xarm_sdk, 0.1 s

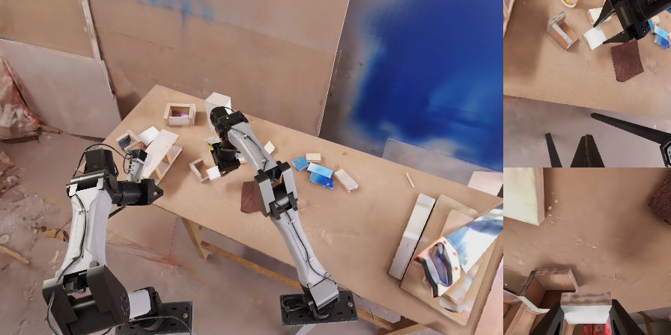R 457 37 72, 1 28 -96, -93 -35 -11, 42. L 295 201 205, 40 -49 -77, -27 -87 42, 0. Camera -151 -45 959, 56 -2 -83, -6 -100 -1
right.set_servo_cartesian([457.3, 37.1, 72.1, -173.3, 14.8, -67.7])
right.set_gripper_position(391)
left.set_servo_cartesian([295.5, 200.9, 205.4, 151.6, -28.7, -2.5])
left.set_gripper_position(0)

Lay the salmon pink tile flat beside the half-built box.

right.set_servo_cartesian([443.8, 28.4, 45.5, -180.5, 16.8, -71.6])
right.set_gripper_position(0)
left.set_servo_cartesian([295.5, 200.9, 205.3, 151.5, -28.7, -2.3])
